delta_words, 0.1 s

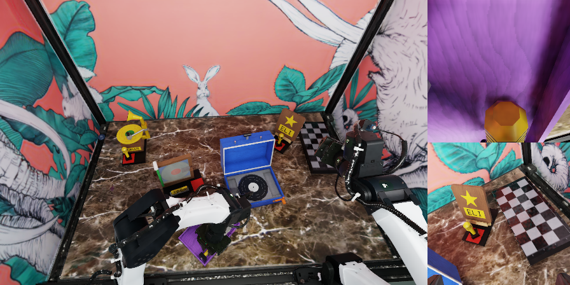R 361 537 415, 22 48 85, 90 23 -37, 77. L -29 802 191, -23 94 -26, 74 0 -68, 23. Camera 827, -1 78 63, 100 1 0

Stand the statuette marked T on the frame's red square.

R open 1 L down 2 near 1 tipaway 0 close 1
